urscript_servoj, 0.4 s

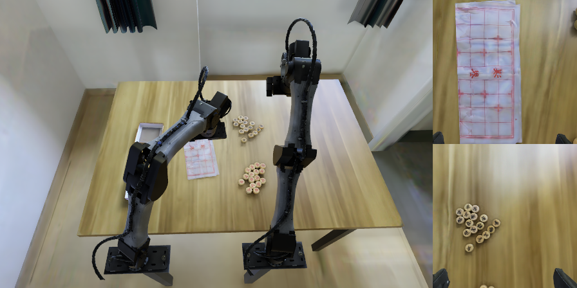R joints -7 141 179 -96 -2 -5, 509 -284 285, 52 -2 -85, -3 -100 1, 92. L joints -35 119 109 -63 -15 -39, 410 -6 156, 39 4 -92, 10 -99 -1, 92. Camera -157 -13 932, 56 -3 -83, -3 -100 2
servoj([-0.1150, 2.4689, 3.1237, -1.6715, -0.0373, -0.0843]) # right
rq_move(2) # right
servoj([-0.6149, 2.0808, 1.9105, -1.0996, -0.2635, -0.6762]) # left
rq_move(3) # left

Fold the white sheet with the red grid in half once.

halt
